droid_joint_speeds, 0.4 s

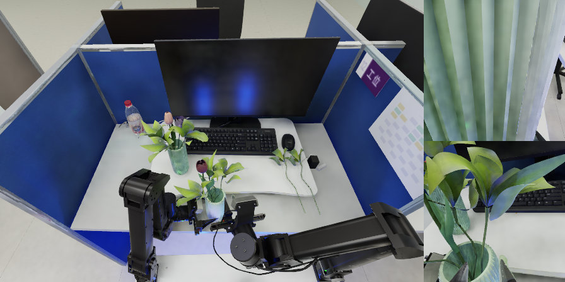R joints 91 81 45 14 73 36, 168 20 220, 95 28 -16, 24 -94 -23, 23. L joints -16 116 10 89 62 18, 205 74 54, 15 -98 -14, -99 -15 1, 72. Camera -114 72 854, 64 0 -77, -2 -100 -2

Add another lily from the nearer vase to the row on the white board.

[-0.41, 0.35, 0.17, 0.43, -0.24, -0.14, 0.72, 0.00, 0.00, 0.00, -0.01, 0.00, 0.00, 0.26]
